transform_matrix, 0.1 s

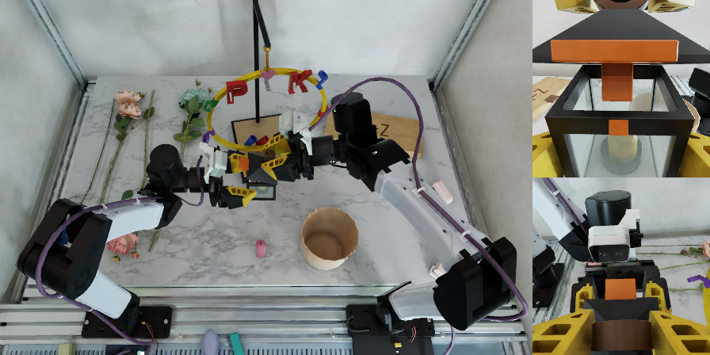R 261 -19 303, 4 96 -29, 100 -5 -4, 34. L 259 15 221, 0 -100 2, -100 0 3, 61. Camera -158 -9 950, 50 -1 -87, -1 -100 1
right matrix: 0.055 0.998 0.037 0.261 0.284 -0.051 0.958 -0.019 0.957 -0.042 -0.286 0.303; gripper: 0.034
left matrix: 0.030 -1.000 0.000 0.259 0.017 0.001 -1.000 0.015 0.999 0.030 0.017 0.221; gripper: 0.061

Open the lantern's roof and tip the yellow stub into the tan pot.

right matrix: 0.039 0.999 0.015 0.254 0.152 -0.021 0.988 -0.038 0.988 -0.036 -0.153 0.308; gripper: 0.030
left matrix: 0.024 -1.000 0.005 0.259 0.015 -0.004 -1.000 0.015 1.000 0.025 0.015 0.219; gripper: 0.021
